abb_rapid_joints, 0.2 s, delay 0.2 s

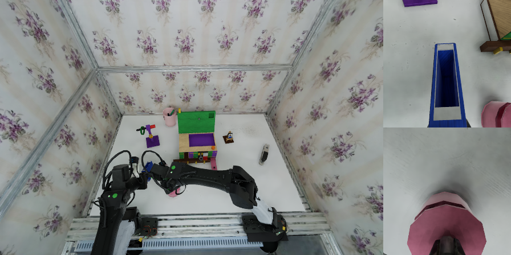R joints 71 127 108 -60 8 38, 172 137 78, 20 12 -97, 54 -84 0, 16. L joints 4 34 26 -42 16 -3, 205 273 120, 65 -24 -72, -7 -96 25, 24. Camera -118 48 884, 64 -2 -77, -2 -100 0
T_ROB_R: MoveAbsJ [70.9,127.0,107.9,-60.5,7.6,37.6], vmax, fine, tool0;
T_ROB_R: g_MoveTo 16.1;
T_ROB_L: MoveAbsJ [4.4,33.6,26.0,-41.9,16.4,-3.2], vmax, fine, tool0;
T_ROB_L: g_MoveTo 23.8;

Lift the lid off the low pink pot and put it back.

T_ROB_R: MoveAbsJ [71.2,126.8,108.0,-59.9,8.3,38.1], vmax, fine, tool0;
T_ROB_R: g_MoveTo 0.0;
T_ROB_L: MoveAbsJ [4.6,33.7,26.0,-37.7,16.4,-3.1], vmax, fine, tool0;
T_ROB_L: g_MoveTo 0.0;
